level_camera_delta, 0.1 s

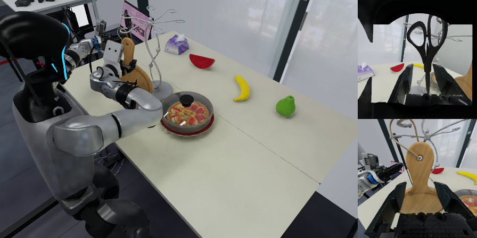R -182 428 735, 32 11 94, 93 15 -33, 60. L -209 431 897, 98 -20 4, -1 -20 -98, 43. Camera 666, 0 70 71, 100 0 0

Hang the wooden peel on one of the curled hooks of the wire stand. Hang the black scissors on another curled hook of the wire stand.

R500499470501493501501 L472504499499499500501
